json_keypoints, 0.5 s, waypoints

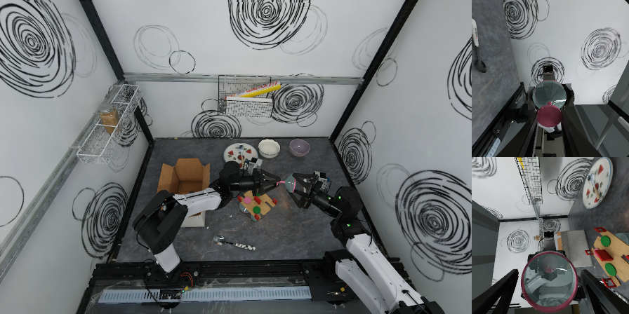R 251 -154 262, 65 76 -4, -7 1 -100, 90. L 259 -90 261, 3 -100 0, 0 0 100, 34. Camera -138 82 884, 64 -3 -77, -2 -100 2
{"right": {"points": [173.8, -245.6, 266.3, 255.2, -154.8, 316.6, 247.3, -153.4, 207.0]}, "left": {"points": [254.7, 29.7, 261.4, 258.7, -90.2, 288.1, 258.5, -90.2, 234.5]}}

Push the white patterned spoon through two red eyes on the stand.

{"right": {"points": [142.4, -293.8, 259.2, 224.0, -203.2, 310.3, 215.7, -201.4, 199.5]}, "left": {"points": [254.4, 30.1, 261.9, 258.4, -89.8, 284.9, 258.0, -89.8, 239.2]}}
